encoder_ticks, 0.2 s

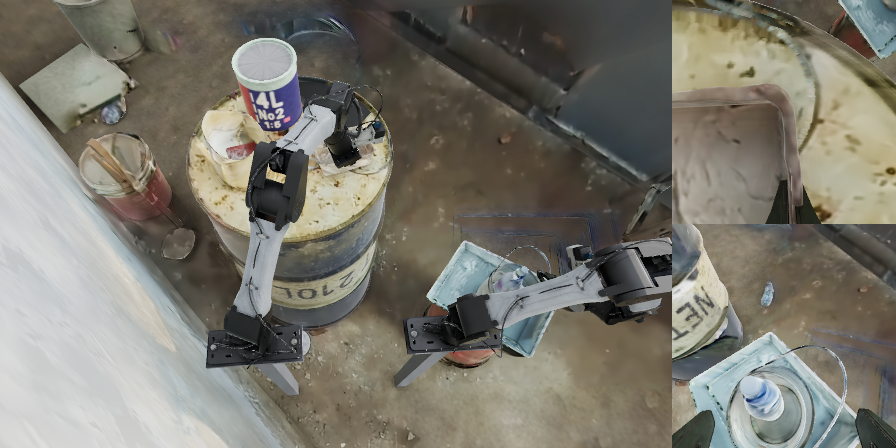R joints -85 142 75 -34 -54 -103, 164 -554 790, 80 18 -58, 21 -98 -2, 91. L joints -24 137 116 -55 15 50, 459 -30 920, 11 -33 -94, -97 -26 -2, 5. Camera -198 48 1816, 46 -3 -89, -6 -100 -1
1077,3661,2902,1657,1434,881,91,1774,3603,3369,1420,2218,2613,5

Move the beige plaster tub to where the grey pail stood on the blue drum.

1077,3661,2902,1657,1434,881,92,1770,3621,3452,1417,2223,2613,0
